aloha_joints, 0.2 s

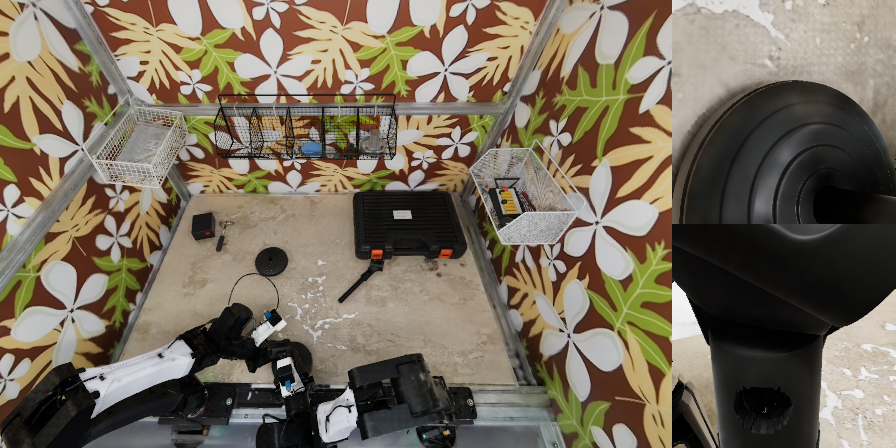R joints 102 114 46 22 81 44, 90 64 95, 95 30 -11, 30 -95 2, 34. L joints -39 59 11 -9 32 -5, 108 101 35, 0 -71 -70, -70 -50 50, 0. Camera -101 -70 889, 62 2 -79, 1 -100 -2
[-0.677, 1.028, 0.196, -0.150, 0.566, -0.092, 0.00, 1.774, 1.985, 0.802, 0.387, 1.415, 0.775, 0.38]

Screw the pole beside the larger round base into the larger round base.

[-0.675, 1.037, 0.169, -0.220, 0.535, -0.086, 0.00, 1.747, 1.946, 0.584, 1.023, 1.201, 0.328, 0.38]
